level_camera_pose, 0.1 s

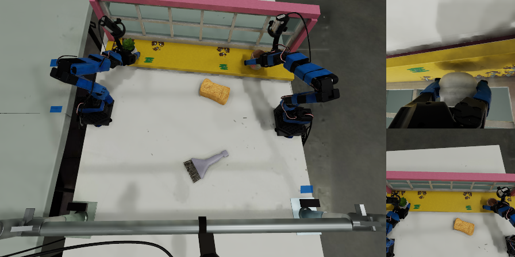R 256 596 483, -19 78 60, 95 0 30, 62. L -213 609 515, 35 60 72, -90 1 43, 53. Camera 668, 2 94 33, 100 -2 0
R564649371481578560595500530062 L447652379535560572410501543053

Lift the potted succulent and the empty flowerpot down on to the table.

R564648371481577560595500530020 L447651379535559572410501543013
